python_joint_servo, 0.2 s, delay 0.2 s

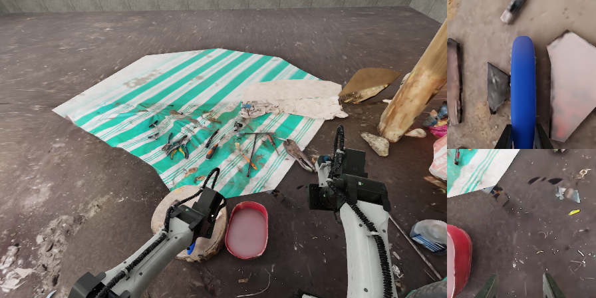R joints -21 70 74 -68 -6 -11, 264 -282 234, 46 -6 -89, -14 -99 -1, 40. L joints -33 79 52 -45 -21 -11, 276 96 105, 44 14 -89, -24 -93 -26, 20. Camera -41 4 813, 68 -3 -73, -7 -100 -3
right.servo_j([-0.365, 1.213, 1.300, -1.190, -0.107, -0.200])
right.gripper.move(0.040)
left.servo_j([-0.567, 1.382, 0.910, -0.779, -0.361, -0.200])
left.gripper.move(0.020)

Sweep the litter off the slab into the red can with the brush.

left.servo_j([-0.926, 1.496, 1.063, -1.037, -0.376, -0.550])
left.gripper.move(0.000)
